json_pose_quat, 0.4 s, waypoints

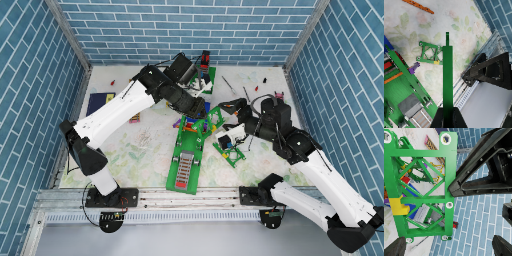R 210 -116 299, 59 69 -43, 36 25 90, 92. L 216 -44 291, 1 -63 -78, -59 -63 50, 11. Camera -171 13 890, 49 -3 -87, -1 -100 2
{"right": {"position": [0.210, -0.116, 0.299], "rotation": [0.158, 0.335, 0.776, 0.511], "gripper": 0.092}, "left": {"position": [0.216, -0.044, 0.291], "rotation": [0.314, 0.897, -0.294, 0.107], "gripper": 0.011}}

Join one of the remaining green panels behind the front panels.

{"right": {"position": [0.203, -0.127, 0.281], "rotation": [0.145, 0.353, 0.792, 0.476]}, "left": {"position": [0.218, -0.044, 0.291], "rotation": [0.312, 0.899, -0.288, 0.109], "gripper": 0.000}}
